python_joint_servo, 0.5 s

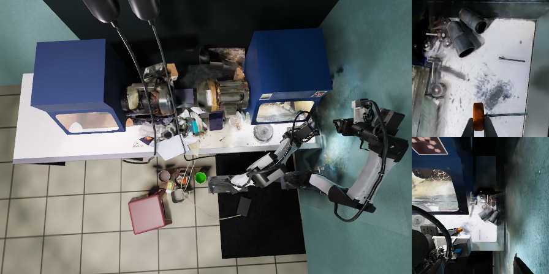R joints -20 75 102 -86 -10 -16, 261 -267 351, 55 0 -83, 0 -100 0, 59. L joints -55 109 71 -18 5 29, 264 -186 82, 26 -51 -82, -96 -15 -22, 8. Camera 74 336 1190, 18 -1 -98, -6 -100 0
right.servo_j([-0.341, 1.304, 1.789, -1.502, -0.179, -0.281])
right.gripper.move(0.059)
left.servo_j([-0.956, 1.900, 1.242, -0.308, 0.095, 0.498])
left.gripper.move(0.008)

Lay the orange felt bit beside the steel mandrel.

right.gripper.move(0.060)
left.servo_j([-0.966, 2.111, 1.378, -0.280, 0.184, 0.609])
left.gripper.move(0.000)
